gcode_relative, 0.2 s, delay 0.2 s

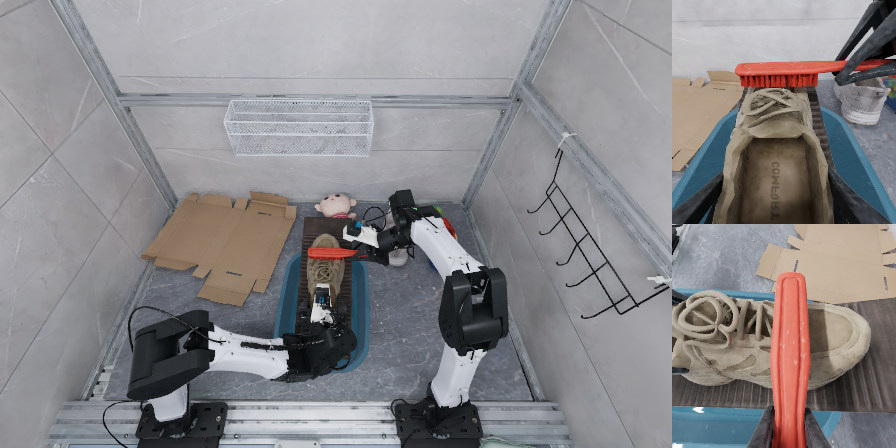R 365 -110 188, 6 75 -66, 100 -3 6, 19. L 256 -27 148, 98 -2 -22, -3 -100 -1, 71. Camera -129 -52 899, 65 -1 -76, 0 -100 1

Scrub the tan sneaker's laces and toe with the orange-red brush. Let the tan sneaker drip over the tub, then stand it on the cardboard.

T1 G91 G1 X-0.2 Y0.5 Z0.4 A0.1 B-0.1 C-0.1 S0.0
T2 G91 G1 X0.0 Y0.0 Z0.0 A0.0 B0.0 C0.0 S30.3
